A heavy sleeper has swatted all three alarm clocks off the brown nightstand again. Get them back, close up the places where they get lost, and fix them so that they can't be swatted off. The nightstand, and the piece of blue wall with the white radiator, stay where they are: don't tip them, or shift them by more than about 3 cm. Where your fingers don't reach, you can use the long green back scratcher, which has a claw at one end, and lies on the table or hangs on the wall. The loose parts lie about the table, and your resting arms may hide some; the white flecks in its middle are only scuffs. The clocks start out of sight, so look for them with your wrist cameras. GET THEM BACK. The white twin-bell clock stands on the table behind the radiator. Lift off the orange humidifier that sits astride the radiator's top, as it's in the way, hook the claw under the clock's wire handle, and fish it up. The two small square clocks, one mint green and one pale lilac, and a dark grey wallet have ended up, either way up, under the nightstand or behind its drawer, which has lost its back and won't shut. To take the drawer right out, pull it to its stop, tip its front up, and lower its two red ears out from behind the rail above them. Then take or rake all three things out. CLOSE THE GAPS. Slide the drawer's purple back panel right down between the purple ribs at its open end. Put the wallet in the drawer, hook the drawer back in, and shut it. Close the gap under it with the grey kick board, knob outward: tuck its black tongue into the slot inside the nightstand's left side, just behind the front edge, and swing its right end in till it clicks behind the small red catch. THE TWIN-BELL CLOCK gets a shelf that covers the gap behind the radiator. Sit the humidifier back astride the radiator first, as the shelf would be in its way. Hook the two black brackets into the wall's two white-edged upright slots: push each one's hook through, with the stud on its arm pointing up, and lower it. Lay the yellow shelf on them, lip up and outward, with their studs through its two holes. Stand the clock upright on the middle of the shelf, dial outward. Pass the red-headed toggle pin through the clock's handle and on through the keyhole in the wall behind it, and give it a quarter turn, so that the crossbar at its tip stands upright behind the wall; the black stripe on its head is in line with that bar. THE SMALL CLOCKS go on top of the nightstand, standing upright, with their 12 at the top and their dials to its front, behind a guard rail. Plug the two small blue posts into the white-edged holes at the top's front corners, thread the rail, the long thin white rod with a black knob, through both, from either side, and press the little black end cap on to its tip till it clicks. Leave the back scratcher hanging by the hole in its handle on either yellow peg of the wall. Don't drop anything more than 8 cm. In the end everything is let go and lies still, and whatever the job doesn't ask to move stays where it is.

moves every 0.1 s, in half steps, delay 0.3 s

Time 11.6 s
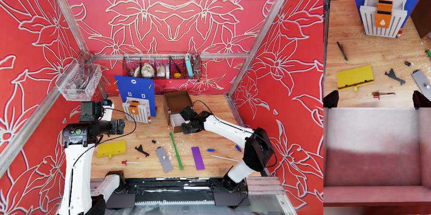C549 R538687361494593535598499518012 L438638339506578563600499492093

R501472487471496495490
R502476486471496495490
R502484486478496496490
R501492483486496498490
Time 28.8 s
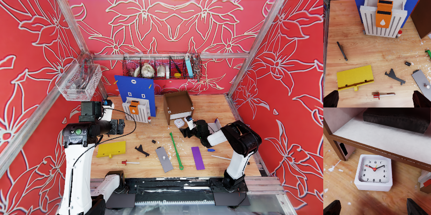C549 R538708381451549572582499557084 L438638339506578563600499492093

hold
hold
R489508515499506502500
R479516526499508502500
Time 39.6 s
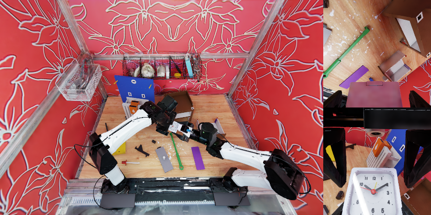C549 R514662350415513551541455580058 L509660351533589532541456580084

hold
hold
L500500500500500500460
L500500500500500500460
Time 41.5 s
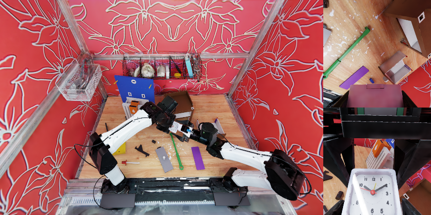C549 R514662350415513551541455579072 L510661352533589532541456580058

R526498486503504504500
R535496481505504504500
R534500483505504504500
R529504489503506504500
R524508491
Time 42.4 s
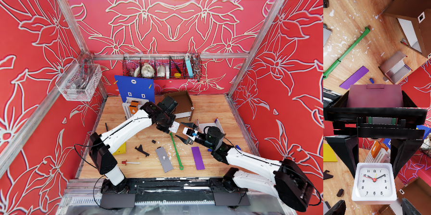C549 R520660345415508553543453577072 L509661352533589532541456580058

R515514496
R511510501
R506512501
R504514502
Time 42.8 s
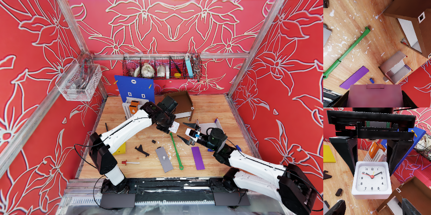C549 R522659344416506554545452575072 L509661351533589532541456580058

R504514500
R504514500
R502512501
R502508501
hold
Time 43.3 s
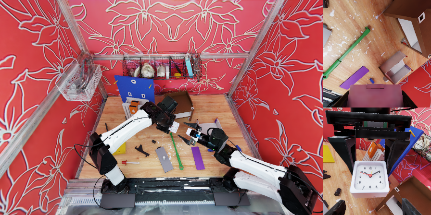C549 R523659344417506555546452575072 L509661351533589532541457580058

hold
hold
hold
hold
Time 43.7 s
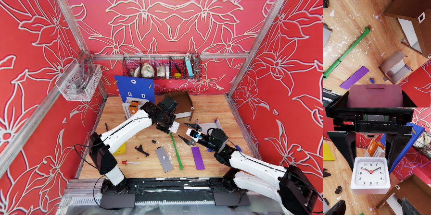C549 R524660344417507555546453575072 L509661351533589532541457580058

R516496523489512499500 L506496525512508508490
R534492545478522496500 L512492550525514516490
R552486560469532496500 L517488572536522526490
R559470563468536498500 L517484585544524529490
R566472553465538499500 L517478587545526532490
R572484545459540498500 L515474586546524533490
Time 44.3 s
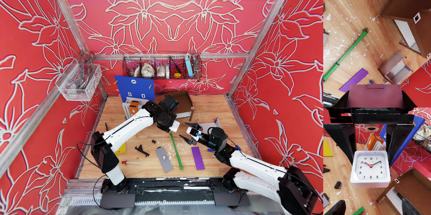C549 R527662348420512559548456575072 L510662355530589534546455577058

R577490534457540498500 L515474586546524535490
R583490526459542498500 L513474586545522536490
R586490514459542498500 L513474586542522537490
R588490506460542501500 L514474584542520537490
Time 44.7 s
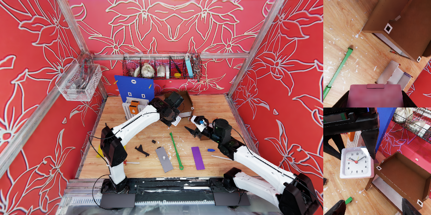C549 R536657357432523570562466571072 L513661366522586547561451562058

R590488496460542501500 L513474581541520539490
R591488490462542502500 L511474580542518542490
R590490478462542502500 L509472579541516544490
R590490469462544502500 L507472579539514545490
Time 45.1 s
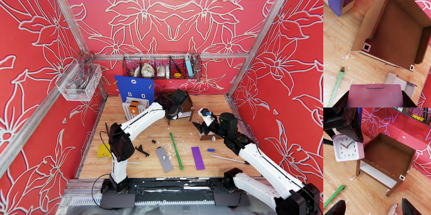C549 R549655361448537577575478562072 L516660377514580558576453546058

R588490458463544503500 L507470574538514546490
R587490450463544503500 L506470571537512548490
R586492443465544504500 L505472569534510549490
R584494438465546504500 L504472566533508551490
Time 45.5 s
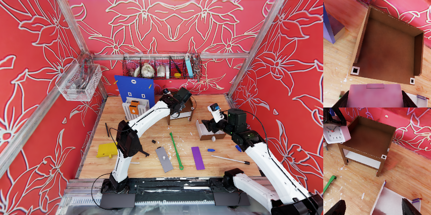C549 R563653359465551579587487547072 L518659388505572569588464532058

R579498431464546505500 L509468566535506547490
R574498427464546505500 L511466565538502542490
R553498443472534502500 L510466549530500530490
R544502459477530502500 L508490535522500519490
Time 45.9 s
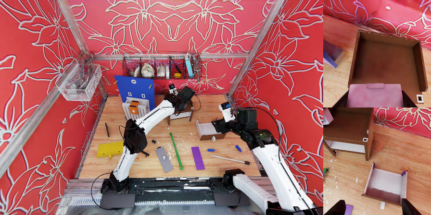C549 R575652354479561576595494531072 L519658396496563577595478523058

R537506473481526502500 L503510521514500513490
R537502482484526501500 L503524517509500509490
R527496489488520501500 L500520513508500506490
R517492492494514499500 L498510514509498504490
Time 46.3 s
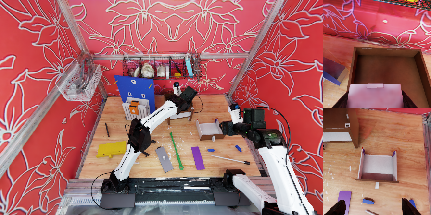C549 R585652346493572569599499512072 L521657404488553584598493518058

R510488493498508499500 L495506515508498502490
R507486494502506501500 L493502514508498502490
R506484496 L493504514508496502490
R505484498 L491504514505496503490
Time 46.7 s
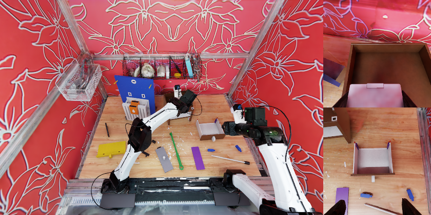C549 R588654345498577564600500504072 L521663405487553584599497517058

R503486499 L489502515505496503490
R501492498 L486508516505496503490
L485510517505496503490
L486506516505496503490
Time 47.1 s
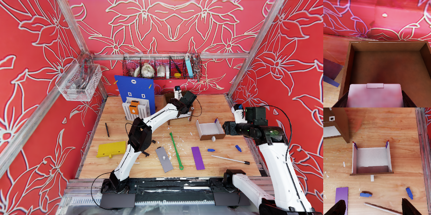C549 R589653345498577564600500502072 L521665405487553584599497516058

L489494515506496501490
L491492514506496501490
L492492512506496501490
L492492512506496501490
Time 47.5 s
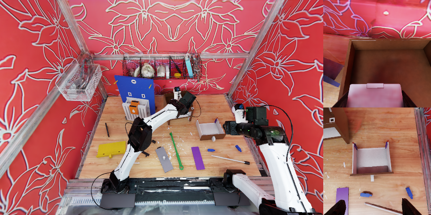C549 R589652344499577564600500501072 L521667405487553584599499517058

L490494511506496501490
L492496507
L494500504
hold
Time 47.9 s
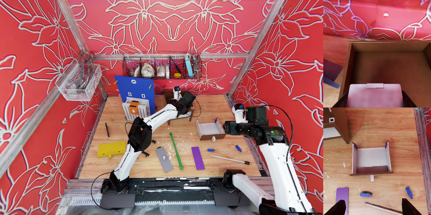C549 R589652344499577564600500501072 L520667406486552585598498517058

hold
hold
hold
hold
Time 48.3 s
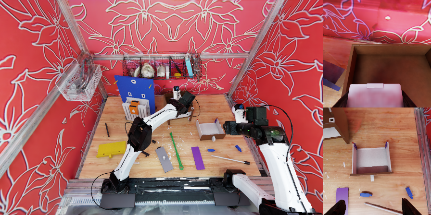C549 R589652344499577564600500501072 L520666407485550585598498518058

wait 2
L501504498497500501490
L501510498
L500516500496500500490
L500518500
L500524500
L500530500494500499490
L502528501
L504518502
L504518502
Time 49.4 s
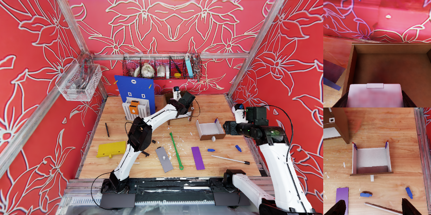C549 R589652344499577564600500501072 L519668407484551585598499518058

L504518502
L504518502
L504516502
L504516502
L504514502
L504512502
L502506501
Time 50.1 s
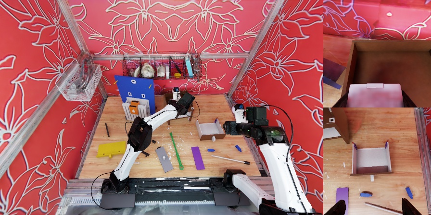C549 R589652344499577564600500501072 L519669407484551584598499519058

L502506501
L502506501
L502506501
L502506501
L503504499
L502506501
L502504501
L503504499
L502504501
L503504499
L503502499
L501502498500500500514
L499502497500500500512
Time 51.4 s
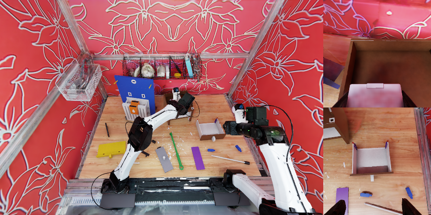C549 R589652344499577564600500501072 L519670407485552584598499519058

L499502497500500500510
L495492497
L495482497
L495480497
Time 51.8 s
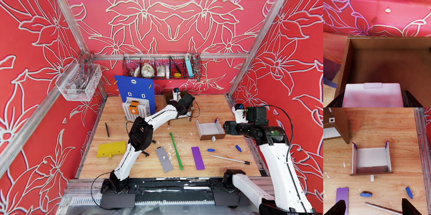C549 R589652344499577564600500501072 L520672407486553583598498518069

L500468476504502500500
L506454454504506500500
L510438436505512503500
L517414426510518502500
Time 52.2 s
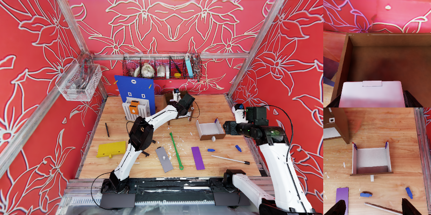C549 R589652344499577564600500501072 L520673407486554583598499518069

L514434436505522513500
L510466451502522525500
L505498467496524536500
L500520467493524543500
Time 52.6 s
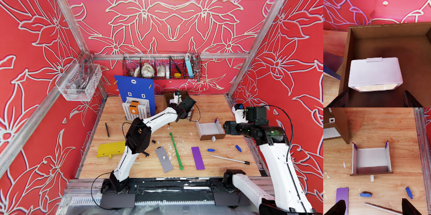C549 R589652344499577564600500501072 L521671399489555583599502512069

L500518467494526546500
L503514461494528546500
L503510460494530546500
L501506461493530543500
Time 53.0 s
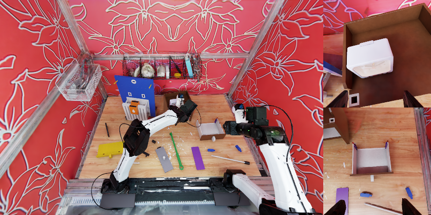C549 R589652344499577564600500501072 L521673393489557582598518501069

L497502463494528541500
L497498463496528542500
L496498461496530542500
L496500461493530543500
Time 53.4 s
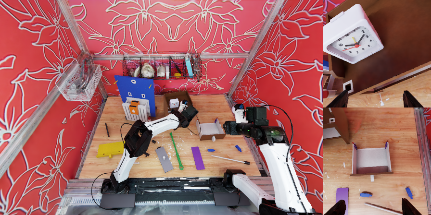C549 R589652344499577564600500501072 L521681388488560579591539485069

L494500462494530541500
L493498463494530541500
L489502462493532543500
L494500462494532541500
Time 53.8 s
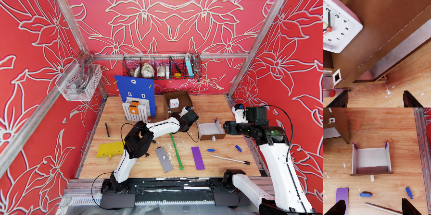C549 R589652344499577564600500501072 L521686383486562577580553471069

L491500463494532541500
L493498463494532541500
L490498464494532541500
L490498464492532540500
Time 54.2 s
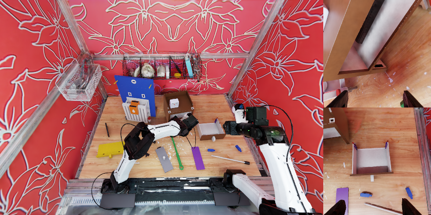C549 R589652344499577564600500501072 L519693377484565575559567455069

L492488474495524529500
L494486475497522525500
L493486477498520523500
L492488474498520523500
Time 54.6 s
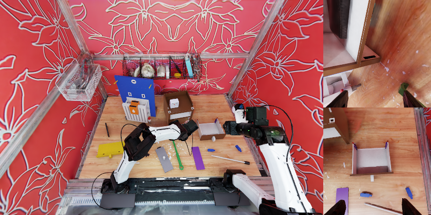C549 R589652344499577564600500501072 L517697372482566573538573443069

L496482480500516518500
L497480483500514513500
L498478486501512512500
L496480485501510512500
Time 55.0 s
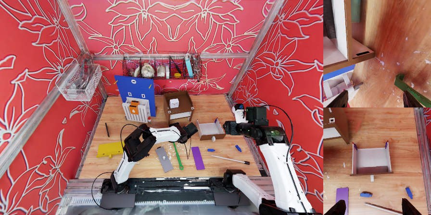C549 R589652344499577564600500501072 L516700369481567572525574438069

L497482483501510512500
L496484480501510512500
L496482485500508509500
L498478490502506505500
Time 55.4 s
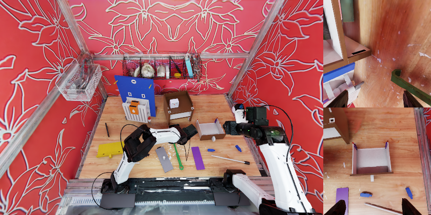C549 R589652344499577564600500501072 L515701367480567571516574435069

L501474494504504502500
L501474494
L501474494
L501472494
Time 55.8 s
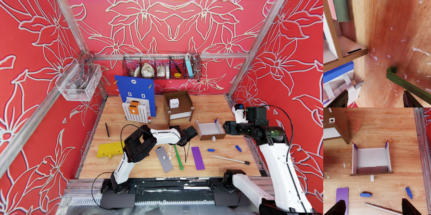C549 R589652344499577564600500501072 L514702366479567571512574433069

L502474496
L499484497
hold
L498504499
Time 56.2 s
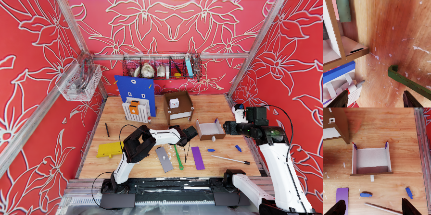C549 R589652344499577564600500501072 L514700365480567572511574434069

L500504500
L500504500
L500504500
L500504500
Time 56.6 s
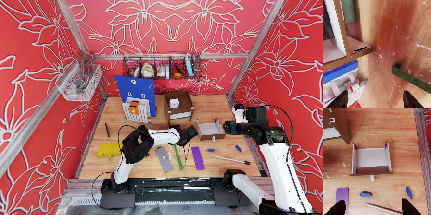C549 R589652344499577564600500501072 L514698365480566573511575435069

L500504500
L500504500
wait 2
R483520512495508502500 L473494492492494494500
R467542522489514504500 L447484482485488489500
R456560532486520507500 L428472475479482484500
R458574529484526506494 L426458492481476475500
R458574524486528502494 L431458505482474472500
R452568517489528499494 L435468511480472471500
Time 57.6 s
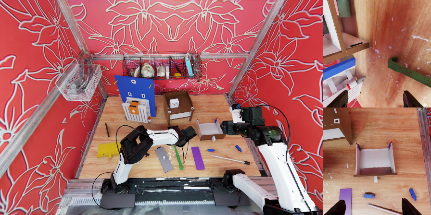C549 R585654345498577564600501502072 L510699363479568570511573432069

R451562510496528498493 L438476511480474473505
R451562506500528496494 L444474511480474473505
R453564502501526494500 L448470511482474472500
R474544503503524495500 L469476505487482476500
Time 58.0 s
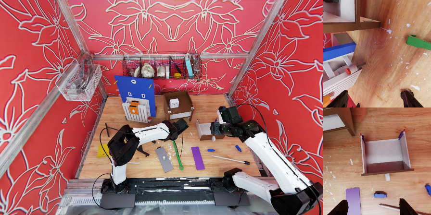C549 R574666349501583555600502496064 L499691365479575563528566431070

R474542499505522494495 L474470508490482473500
R468544492510520493495 L473462511489480471500
R453556482509518491500 L463454518491476467500
R473546487506518492500 L475458515493480472500
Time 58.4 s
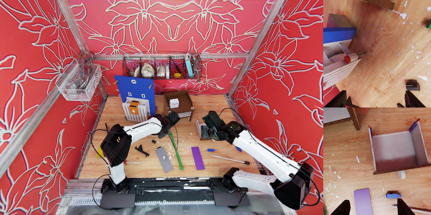C549 R565674349506584554600500490059 L490689366478581554542558430073

R477540487512518493494 L477460511493482472500
R474540479519516493494 L476460509494482471500
R460550468521512492500 L463456513493476468500
R475540477517512492500 L473458511496480471500
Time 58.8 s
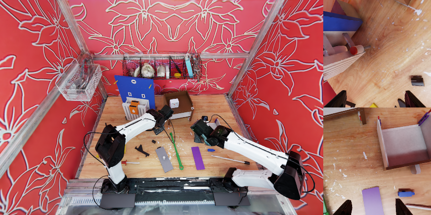C549 R556681346509582556599498487055 L484684369481585549555551433073

R478532481523514498495 L479456512496482471500
R473526477530514503495 L478456510497482470500
R460536463533508505500 L465452513496478467500
R474528475526508501500 L473456510498482472500
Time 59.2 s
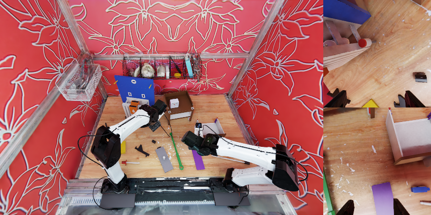C549 R547687341510578562599498487050 L477680371484588545566543438073

R486524478522506501500 L470446512498480466505
R490520478518500500500 L464442512498476462505
R498522477514498493500 L465446513498478466500
R496528471511492490500 L463438513500476462500
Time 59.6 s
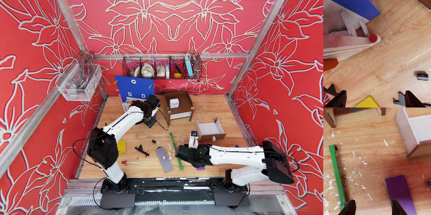C549 R539692334506571570599503488046 L471676373489590541576535445074

R494528471511490490500 L464436512501476461500
R498526475511492490500 L472446509501480465500
R493530468511488492500 L469444514505478467500
R486534458511482492500 L475444515507482466500
